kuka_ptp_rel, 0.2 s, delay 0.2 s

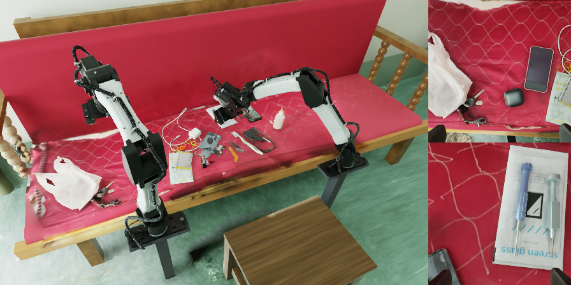R joints 47 131 105 -34 19 27, 416 -28 70, 56 13 -82, 25 -97 2, 82. L joints 13 77 99 -83 5 11, 276 449 320, 49 2 -87, 2 -100 -2, 94. Camera -549 413 925, 67 -27 -69, -38 -93 0

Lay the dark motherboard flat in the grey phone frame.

R: PTP_REL {A1 2.60, A2 -2.32, A3 -3.69, A4 1.56, A5 -0.74, A6 -0.99}
R: GRIP(82.7)
